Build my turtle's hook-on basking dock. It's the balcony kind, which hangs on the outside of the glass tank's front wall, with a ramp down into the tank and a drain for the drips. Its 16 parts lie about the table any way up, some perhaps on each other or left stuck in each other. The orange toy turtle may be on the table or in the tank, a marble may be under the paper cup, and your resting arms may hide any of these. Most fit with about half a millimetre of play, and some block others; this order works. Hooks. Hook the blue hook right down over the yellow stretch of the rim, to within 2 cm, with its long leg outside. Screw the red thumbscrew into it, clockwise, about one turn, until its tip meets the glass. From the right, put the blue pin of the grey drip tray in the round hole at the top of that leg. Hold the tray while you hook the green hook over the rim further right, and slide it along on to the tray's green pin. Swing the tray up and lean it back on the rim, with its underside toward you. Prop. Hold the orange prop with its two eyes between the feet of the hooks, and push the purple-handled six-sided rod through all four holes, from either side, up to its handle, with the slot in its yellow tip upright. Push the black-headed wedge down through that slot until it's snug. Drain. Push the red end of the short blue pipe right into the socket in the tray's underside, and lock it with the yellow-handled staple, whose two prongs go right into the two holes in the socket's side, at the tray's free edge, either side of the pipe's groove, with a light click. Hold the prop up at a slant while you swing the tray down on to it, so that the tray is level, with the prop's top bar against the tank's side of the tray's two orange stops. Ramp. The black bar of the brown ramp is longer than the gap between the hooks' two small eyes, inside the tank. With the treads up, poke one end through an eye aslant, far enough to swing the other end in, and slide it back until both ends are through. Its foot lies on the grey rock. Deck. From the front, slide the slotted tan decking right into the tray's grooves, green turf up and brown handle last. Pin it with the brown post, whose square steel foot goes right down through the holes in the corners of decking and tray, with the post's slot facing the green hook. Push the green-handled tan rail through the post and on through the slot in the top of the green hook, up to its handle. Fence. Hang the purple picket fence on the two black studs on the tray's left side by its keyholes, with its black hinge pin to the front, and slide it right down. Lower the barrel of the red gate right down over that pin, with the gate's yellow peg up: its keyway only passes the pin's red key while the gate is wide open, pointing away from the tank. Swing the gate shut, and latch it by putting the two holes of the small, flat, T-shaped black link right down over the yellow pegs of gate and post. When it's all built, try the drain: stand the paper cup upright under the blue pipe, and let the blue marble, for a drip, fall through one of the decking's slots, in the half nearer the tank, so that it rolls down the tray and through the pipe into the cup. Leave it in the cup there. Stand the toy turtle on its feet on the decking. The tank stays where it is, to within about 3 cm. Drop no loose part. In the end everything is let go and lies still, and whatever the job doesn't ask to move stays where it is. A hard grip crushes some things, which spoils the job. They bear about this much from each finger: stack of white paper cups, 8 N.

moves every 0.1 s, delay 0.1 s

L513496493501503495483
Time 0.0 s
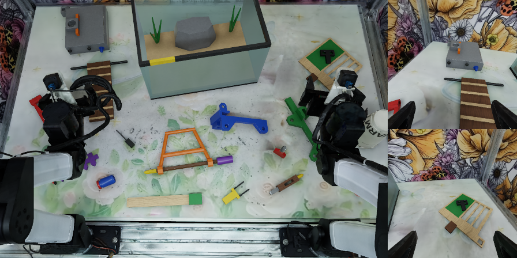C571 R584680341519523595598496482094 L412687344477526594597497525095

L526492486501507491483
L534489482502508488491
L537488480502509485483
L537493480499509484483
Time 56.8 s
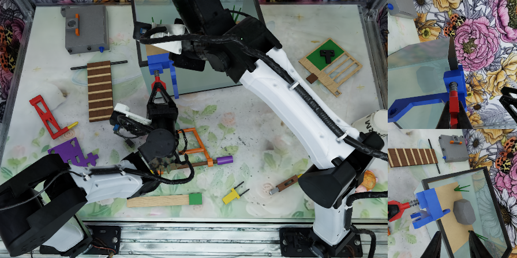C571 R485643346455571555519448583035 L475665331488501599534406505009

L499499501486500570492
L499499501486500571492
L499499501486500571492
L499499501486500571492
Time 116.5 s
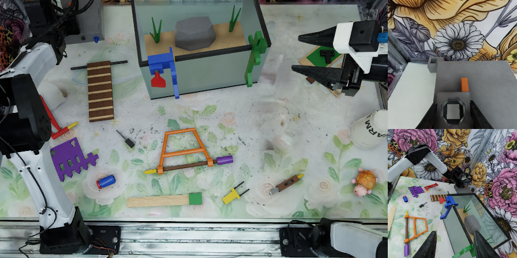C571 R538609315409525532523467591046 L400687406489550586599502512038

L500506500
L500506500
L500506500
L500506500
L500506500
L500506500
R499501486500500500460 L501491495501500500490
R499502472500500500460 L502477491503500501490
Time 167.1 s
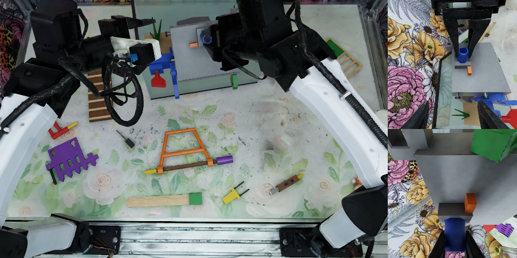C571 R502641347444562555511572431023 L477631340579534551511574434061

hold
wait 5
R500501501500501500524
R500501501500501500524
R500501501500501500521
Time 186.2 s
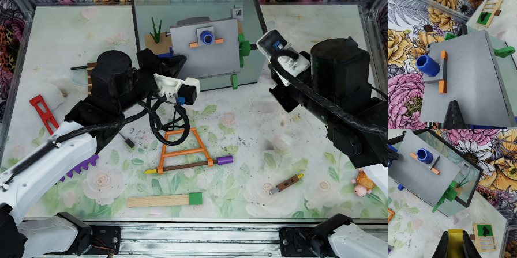C571 R534633330471555578575462554017 L490649340570525567505592461000

R486475536507514511490
R484476537507514512490
R478472544508515513490
R484478537507513511490
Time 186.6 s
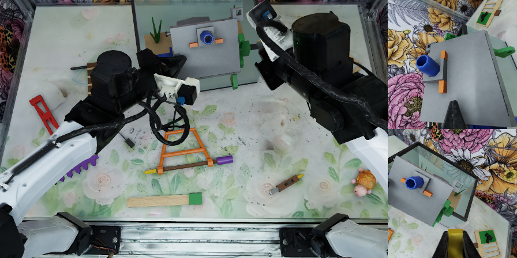C571 R528628339473552581581467548017 L490649340570525567505592461000

R483481536507513512490
R481480537507514513490
R474478543508515515490
R480482536507513512490
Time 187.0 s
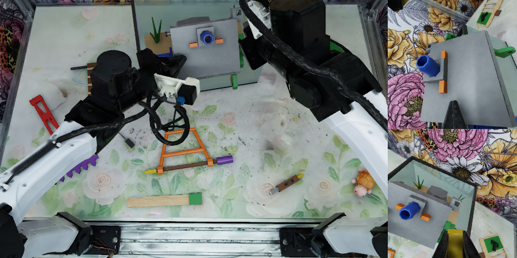C571 R521625348475549584587473541017 L490649340570524567505592461000

R481487535507513513490
R479487535507514514490
R472485541508515516490
R478488534508513513490
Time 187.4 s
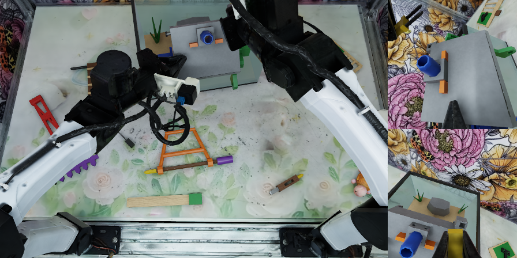C571 R513624357478545586592481534017 L490649340570524567505592461000

R480493530507513513490
R483493527507513513490
R481490528508512514490
R482492526507511513490
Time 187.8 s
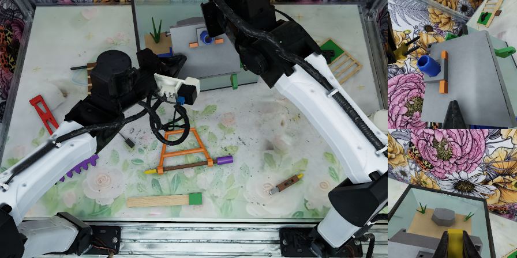C571 R506624363480542588595488528017 L490649340570524567505592461000

R486494523506511511490
R489493520506510510490
R493493515506509508490
R496497511506508507490
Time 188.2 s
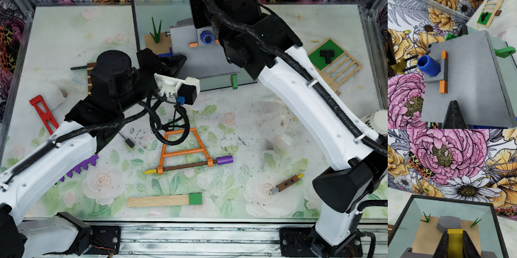C571 R502625367481540589597493524017 L490649340570524567505592461000

R496499510506508507490
R495502510506508507490
R494506508505508506490
R495508508505507506490
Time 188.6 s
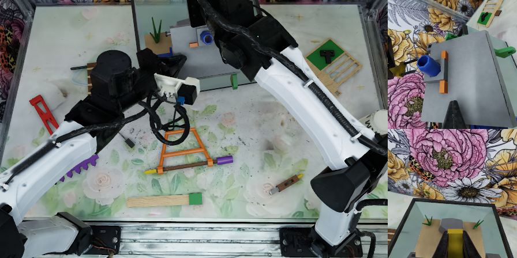C571 R501625367481539590597496522017 L490649340570524567505592461000

R496505508505507505490
R499502508505507505490
R500496508505507505490
R500496508505506504490
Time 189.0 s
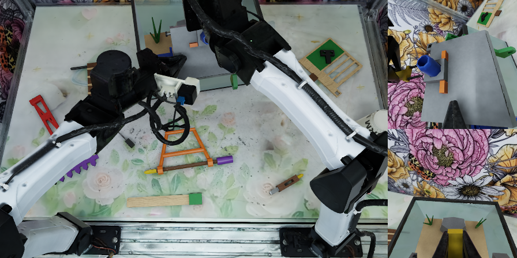C571 R500627367482538591598497521017 L490649340570524567505592461000

R501497508505506504490
R501497508505506504490
R500499507504505503490
R499500505503504502490
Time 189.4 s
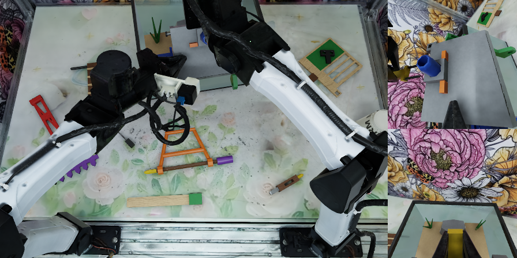C571 R501626368484535592598498518017 L490649340570524567505592461000

R499502504
R499503503
R500503502
R500502501
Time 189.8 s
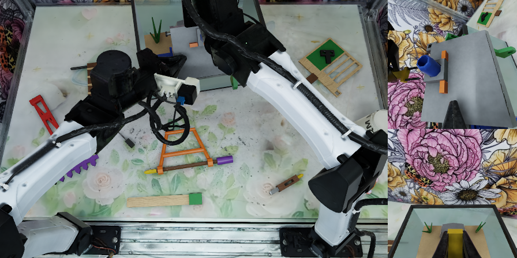C571 R500626369486533593599499515017 L490649340570524567505592461000

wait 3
L502501502
L505503505
L507504507500500501500
L508502507
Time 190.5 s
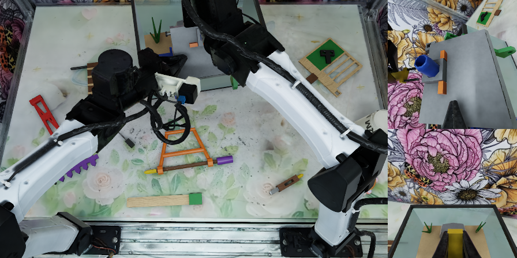C571 R500626369486533593599499515017 L491650341570526566505591460000

L508499504
L507498504
L508499504502500501500
L509499503
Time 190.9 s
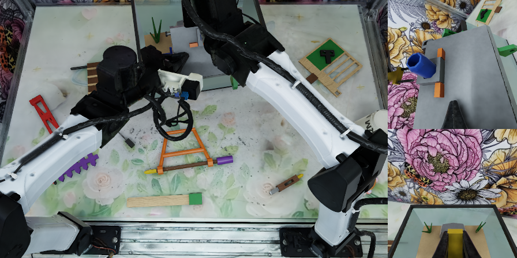C571 R500626369486533593599499515017 L492651343570526567505591460000

L507500502
L504501500
L503501500
L503501500
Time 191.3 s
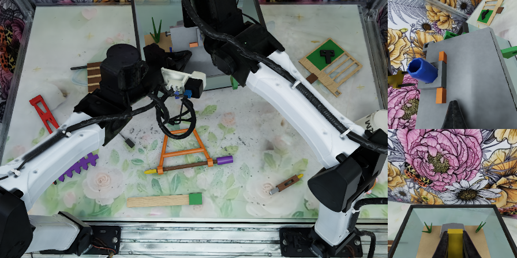C571 R500626369486533593599499515017 L493650344570526567505592460000

L503501500
L502502500
hold
hold
hold
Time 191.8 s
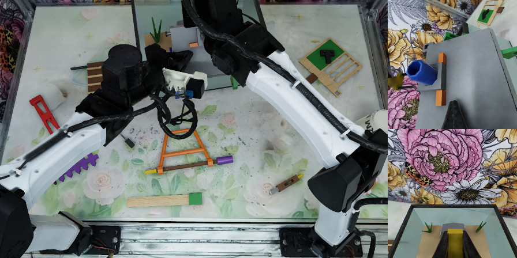C571 R500627369486533593599499516017 L494650344570525567504592461000

hold
R500502498499500500490
R500504496498500500490
R500506495497500500490
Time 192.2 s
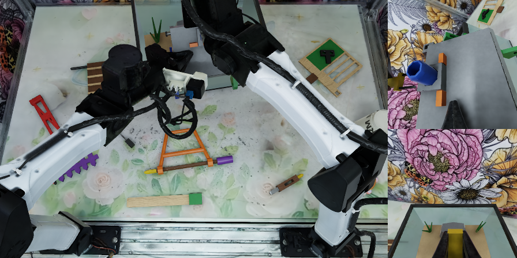C571 R500627369486534593599499516017 L494650344569525567504592461000

R500508494496500500490
R500506493
R500504493
R499502493
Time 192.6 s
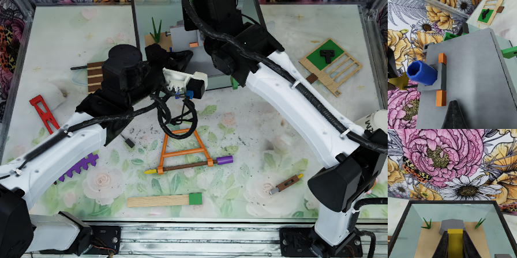C571 R501630369487538592599498515017 L494650344569525567504592461000

R499499493
R500498494
R500498494
R500498494
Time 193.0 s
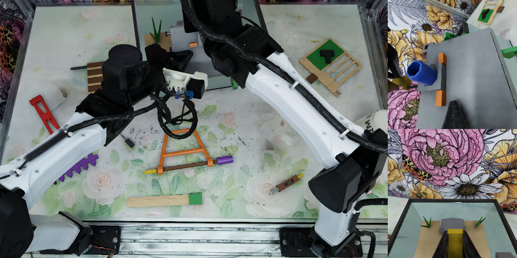C571 R500630368486537592599498515017 L494650344569525567504592461000

R500498494
R499498494
R499498494
R499498495
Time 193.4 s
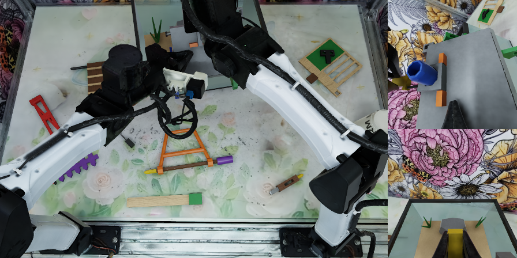C571 R501630368486537592599499515017 L494650344569525567504592461000

R499499495
R499499496
R500500497
hold
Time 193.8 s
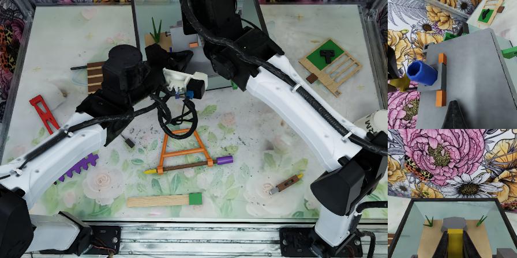C571 R500630366486538591599499516017 L494650344570525567504592462000

R502498502
R501498502
R501497502
R501497503
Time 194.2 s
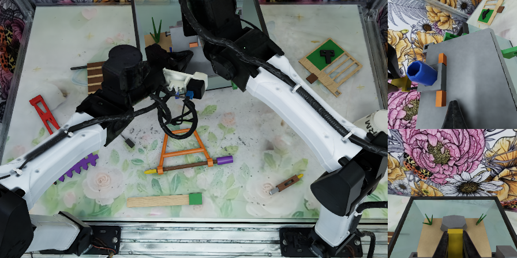C571 R500630366486538591599499516017 L494650344570525567504592462000

R501497503
R501497502
R501497502
R500497501
R500498500
R500499499
R501501498
R501502497
R501503496
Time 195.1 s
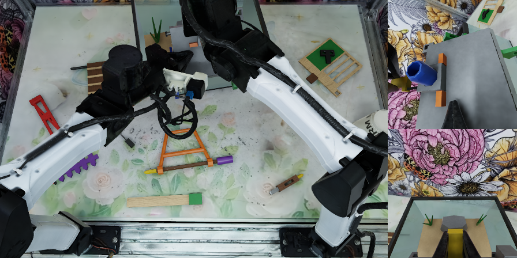C571 R500631366486538591599499516017 L494650344570525567504592461000

R501504495
R501504495
R501504495
R501504495
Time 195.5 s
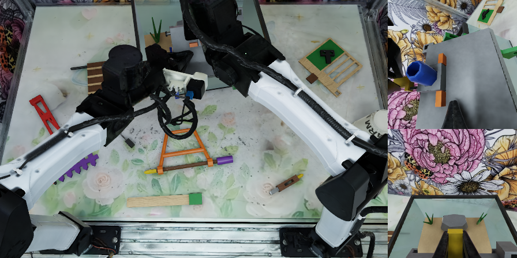C571 R500632365485537592599500516017 L494651344570525567504592461000

R501505495
R501506495
R501505495
R501506494
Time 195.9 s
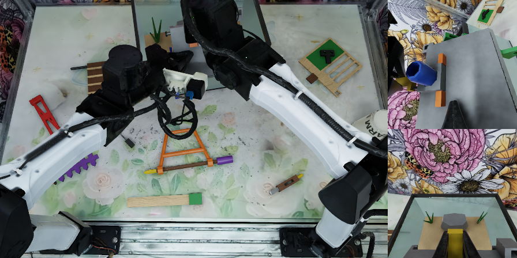C571 R501633364485537592599500516017 L494651344570525567504592461000

R502506495
R502506495
R501505495
R501506495
